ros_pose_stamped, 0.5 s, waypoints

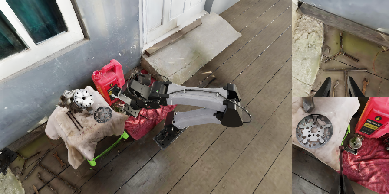R 205 -176 351, 54 26 -80, 44 -90 0, 6. L 449 408 181, 45 17 -88, 34 -94 -1, 29. Camera -120 -17 1014, 39 -34 -85, -66 -75 -1
right_pose: {position: {x: 0.2048, y: -0.1759, z: 0.3512}, orientation: {x: -0.925, y: -0.213, z: -0.306, w: 0.068}}
right_gripper: {position: 0.0057}
left_pose: {position: {x: 0.4486, y: 0.4076, z: 0.1806}, orientation: {x: -0.954, y: -0.169, z: -0.244, w: 0.047}}
left_gripper: {position: 0.0294}

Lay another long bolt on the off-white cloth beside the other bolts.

right_pose: {position: {x: 0.1721, y: -0.0420, z: 0.3803}, orientation: {x: -0.912, y: -0.197, z: -0.353, w: 0.068}}
right_gripper: {position: 0.0000}
left_pose: {position: {x: 0.4485, y: 0.4078, z: 0.1806}, orientation: {x: -0.954, y: -0.170, z: -0.244, w: 0.047}}
left_gripper: {position: 0.0300}
